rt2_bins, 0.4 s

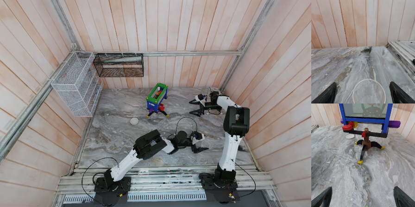R 452 -207 123, 15 94 -30, 99 -17 -3, 92. L 211 -265 66, 0 -100 -6, -100 1 -4, 81. Camera -117 59 880, 63 -1 -78, -2 -100 0

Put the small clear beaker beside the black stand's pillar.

0 128 128 128 128 128 128 0 128 128 128 128 128 128 33
